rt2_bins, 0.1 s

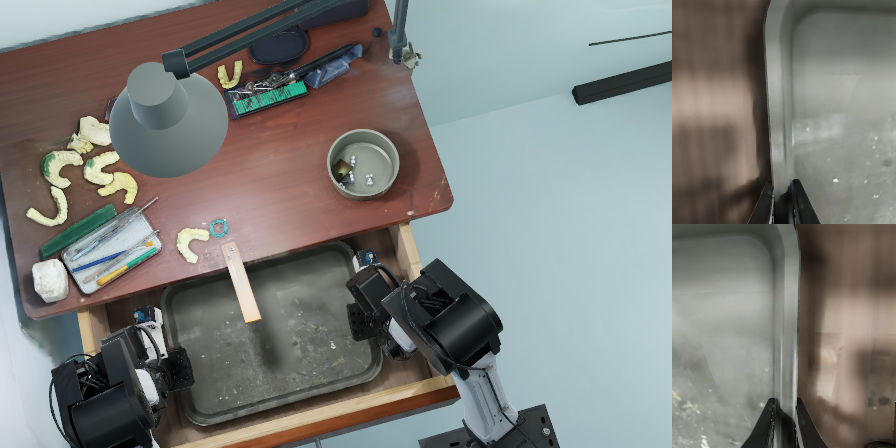R 288 -113 -121, 39 14 -91, 0 -99 -15, 15. L 291 236 -126, 36 -21 -91, -7 -98 19, 14. Camera 9 19 1354, 29 -8 -95, -27 -96 0

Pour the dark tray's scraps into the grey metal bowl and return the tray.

0 128 128 128 128 128 129 254 128 128 128 128 127 128 254
